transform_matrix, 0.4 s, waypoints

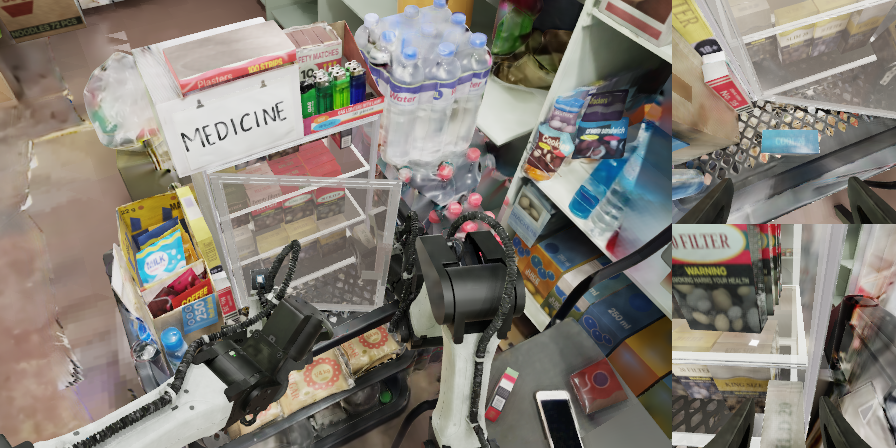R 433 -246 84, 97 21 -15, 21 -98 0, 46. L 264 -26 132, 71 -12 -70, -18 -98 -1, 80. Camera -127 -4 855, 60 -20 -77, -30 -95 1
right matrix: 0.144 0.208 0.968 0.433 0.026 -0.978 0.206 -0.246 0.989 -0.004 -0.146 0.084; gripper: 0.046
left matrix: 0.683 -0.182 0.707 0.264 -0.136 -0.983 -0.122 -0.026 0.717 -0.013 -0.696 0.132; gripper: 0.080

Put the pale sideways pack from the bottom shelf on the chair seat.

right matrix: 0.149 0.199 0.969 0.426 0.025 -0.980 0.198 -0.248 0.989 -0.006 -0.151 0.080; gripper: 0.038
left matrix: 0.677 -0.181 0.713 0.263 -0.135 -0.983 -0.122 -0.026 0.723 -0.014 -0.690 0.131
